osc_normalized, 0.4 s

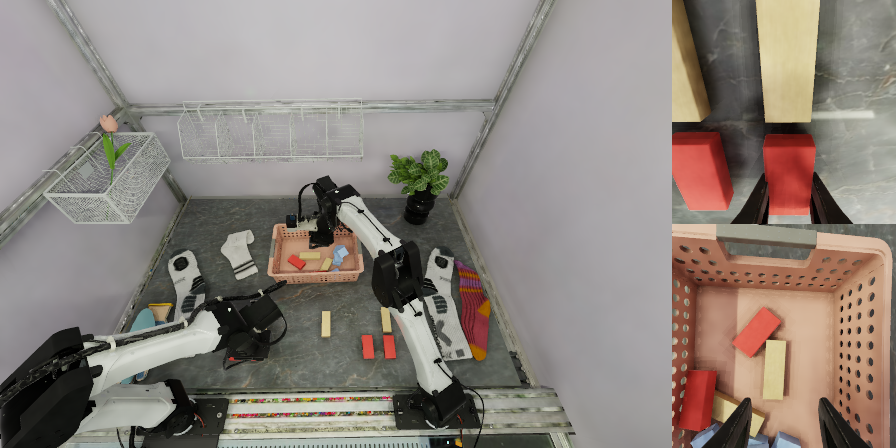R 453 8 99, 6 47 -88, 100 4 9, 50. L 141 152 19, 4 0 -100, -3 -100 0, 28. Camera -50 -63 790, 64 -1 -77, -2 -100 0

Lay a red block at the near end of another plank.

[-0.009, -0.006, -0.004, 0.003, 0.005, -0.009, -0.06, 0.000, 0.000, 0.000, 0.000, 0.000, 0.000, 1.00]
